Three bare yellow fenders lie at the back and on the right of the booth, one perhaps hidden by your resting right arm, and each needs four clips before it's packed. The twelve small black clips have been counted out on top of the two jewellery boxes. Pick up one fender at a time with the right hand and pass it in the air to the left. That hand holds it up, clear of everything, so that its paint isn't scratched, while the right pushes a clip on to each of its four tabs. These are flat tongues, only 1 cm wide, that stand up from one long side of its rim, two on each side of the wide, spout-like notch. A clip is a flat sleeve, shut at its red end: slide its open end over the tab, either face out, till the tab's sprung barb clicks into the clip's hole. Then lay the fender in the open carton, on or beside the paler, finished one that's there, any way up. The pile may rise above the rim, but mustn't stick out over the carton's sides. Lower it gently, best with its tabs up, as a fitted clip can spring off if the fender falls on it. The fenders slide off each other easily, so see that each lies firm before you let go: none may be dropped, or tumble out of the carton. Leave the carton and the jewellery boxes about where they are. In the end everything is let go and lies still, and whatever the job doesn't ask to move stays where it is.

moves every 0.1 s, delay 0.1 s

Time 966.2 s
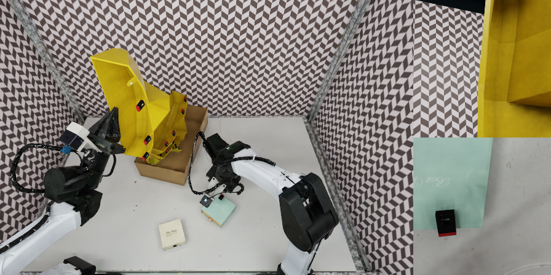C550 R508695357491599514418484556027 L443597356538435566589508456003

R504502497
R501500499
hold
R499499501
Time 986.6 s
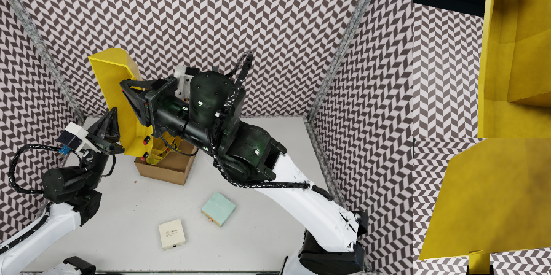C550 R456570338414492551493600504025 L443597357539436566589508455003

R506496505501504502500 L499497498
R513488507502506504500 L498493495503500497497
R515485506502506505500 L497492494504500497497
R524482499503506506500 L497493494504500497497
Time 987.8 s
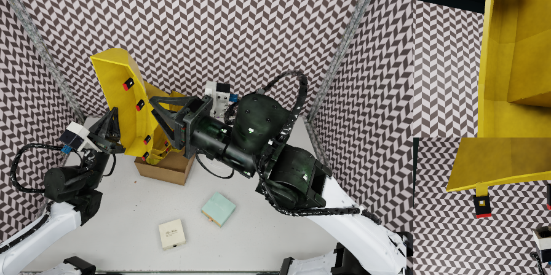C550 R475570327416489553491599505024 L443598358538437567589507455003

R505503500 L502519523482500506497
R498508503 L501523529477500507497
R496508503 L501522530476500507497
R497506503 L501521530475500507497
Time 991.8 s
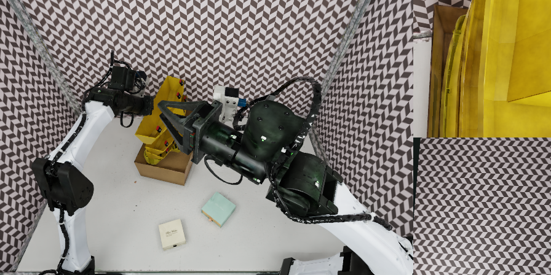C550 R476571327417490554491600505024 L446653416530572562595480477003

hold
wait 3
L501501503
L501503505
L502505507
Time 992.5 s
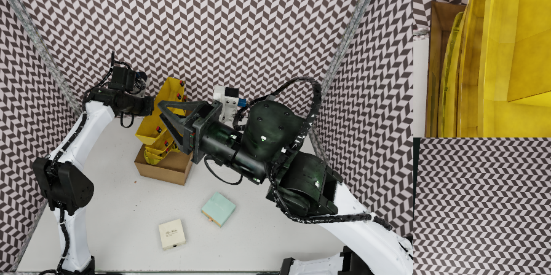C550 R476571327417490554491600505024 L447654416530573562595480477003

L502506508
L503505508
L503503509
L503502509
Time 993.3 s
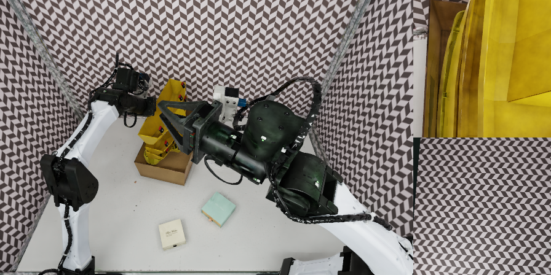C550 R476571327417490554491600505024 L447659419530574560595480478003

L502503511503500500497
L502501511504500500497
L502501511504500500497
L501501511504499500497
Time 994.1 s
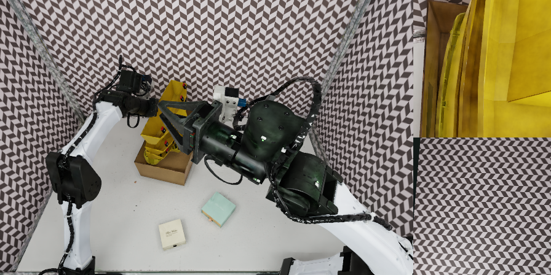C550 R476571327417490554491600505024 L448661422530573561595480477003

L498512505
L497512503
L497511503
L497511502
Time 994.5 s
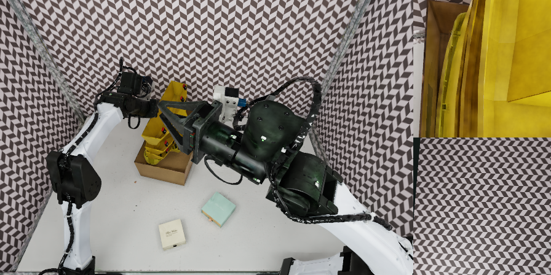C550 R476571327417490554491600505024 L448665423530573561595480478003

L496509502
L496506503
L497502503503500500497
L497501502503500500497
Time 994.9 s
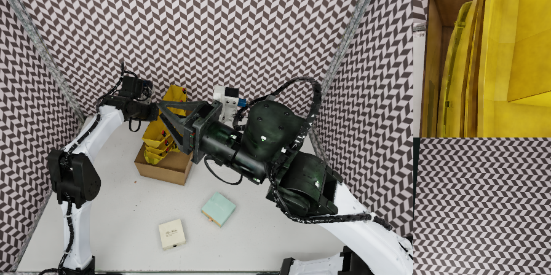C550 R476571327417490554491600505024 L447669423529574560596480479003

L498502501503501500497
L499502500503501500497
L498502500
L500500500500500500497
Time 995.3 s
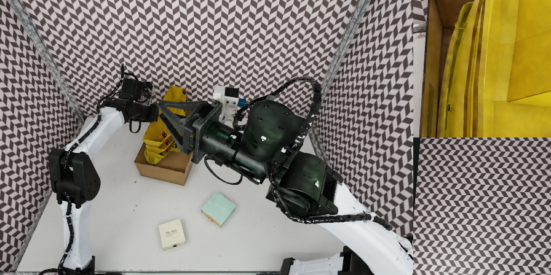C550 R476571327417490554491600505024 L447671424531573561595478478003

L500500500
hold
hold
hold
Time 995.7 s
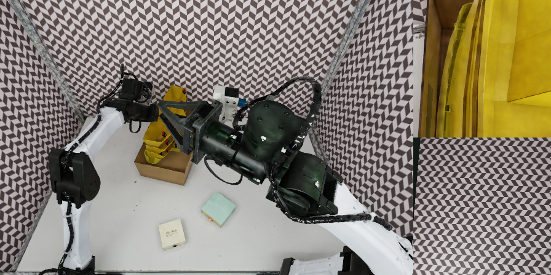C550 R476571327417490554491600505024 L447671424531573561595478478003

hold
hold
hold
L500501500501500500519
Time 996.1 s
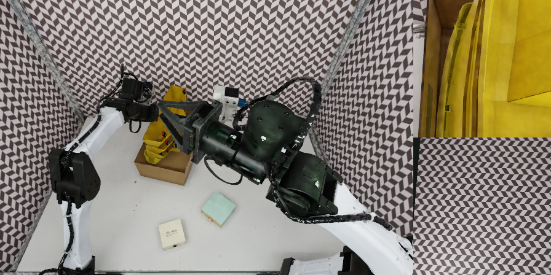C550 R476571327417490554491600505024 L447671424531573561595478478003

L500501500501500500519
L500501500500500500515
L499503498
L499504497
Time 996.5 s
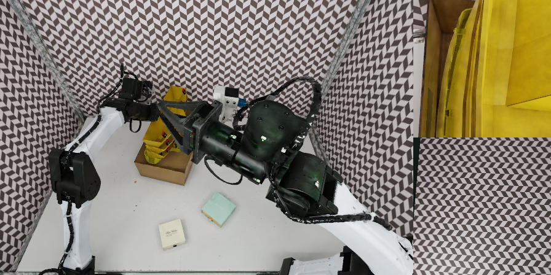C550 R476571327417490554491600505024 L447670425531572562595478478021

L499504497
L497498492
L494492487
L489481478
L485467471
L482455467
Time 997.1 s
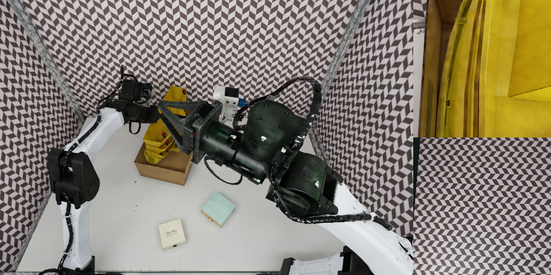C550 R476571327417490554491600505024 L446670421530574560595478479021

L482451466
L488468474
L493487482
L497502489497502501500
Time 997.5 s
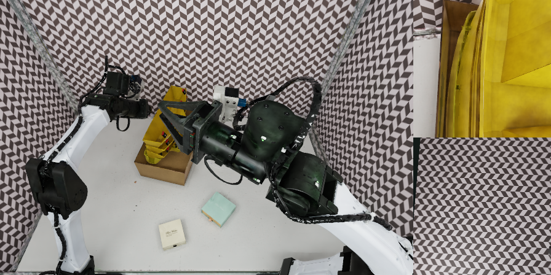C550 R476571327417490554491600505024 L442655415531570564595478479021

L498508491496502501500
L498504493497501501500
L498503494
L498501495
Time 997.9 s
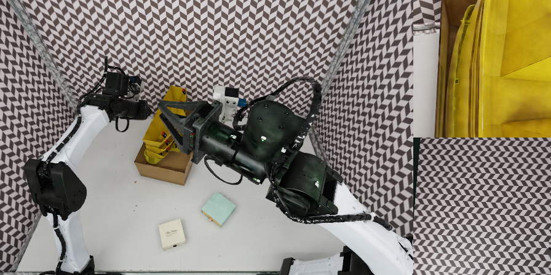C550 R476571327417490554491600505024 L442657414531573562595478479021

L498500496
L499497498
L499496499
L500494499
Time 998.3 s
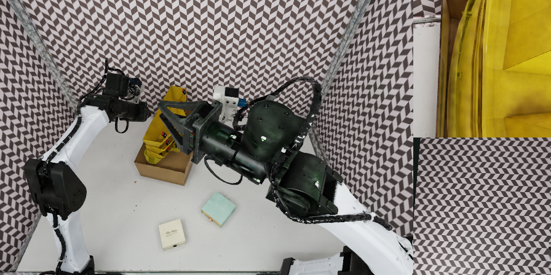C550 R476571327417490554491600505024 L441659413530574560595478479021

L500494499
L500495500
L500497500
hold
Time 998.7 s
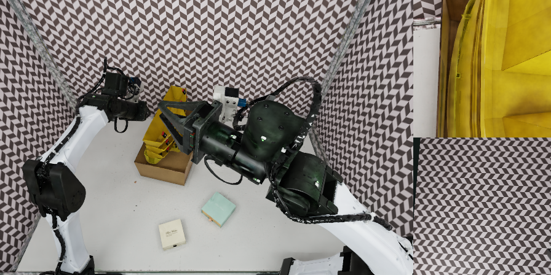C550 R476571327417490554491600505024 L441657413530573561595478478021

hold
hold
hold
hold
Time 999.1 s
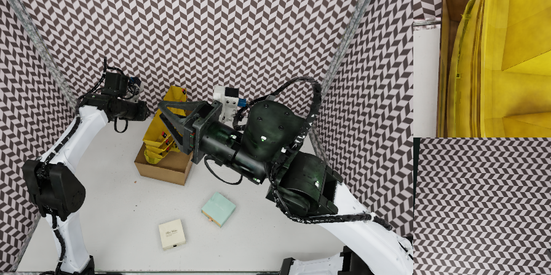C550 R476571327417490554491600505024 L441657413530573561595478478021

hold
hold
hold
hold
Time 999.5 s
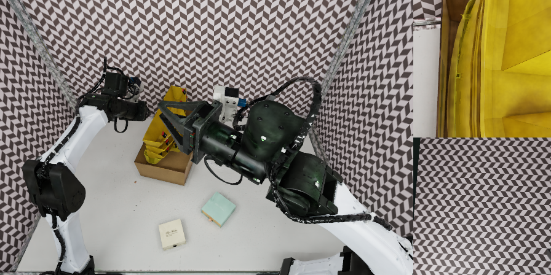C550 R476571327417490554491600505024 L441657413530573561595478478021

hold
hold
hold
hold
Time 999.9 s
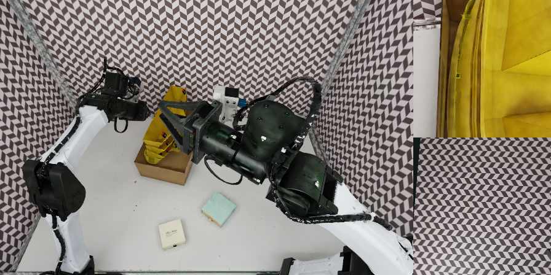C550 R476571327417490554491600505024 L441657413530573561595478478021

done
